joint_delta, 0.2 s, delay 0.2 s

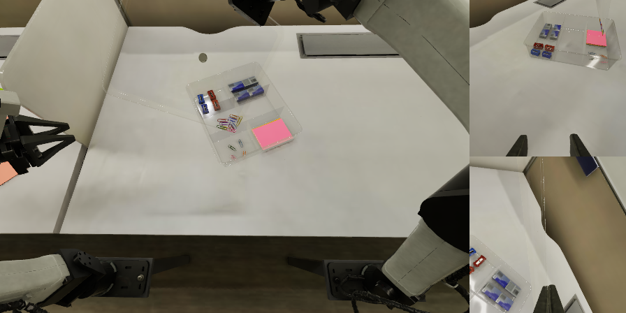R joints 33 114 125 -39 1 -44, 478 3 347, 75 47 -47, 66 -42 62, 1. L joints 42 89 65 -77 64 101, 277 357 190, 55 -72 -42, -79 -61 2, 34. Camera 64 -2 552, 41 2 -91, 1 -100 -2

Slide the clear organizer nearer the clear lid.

R502290180793510504499 L500500500500500500501
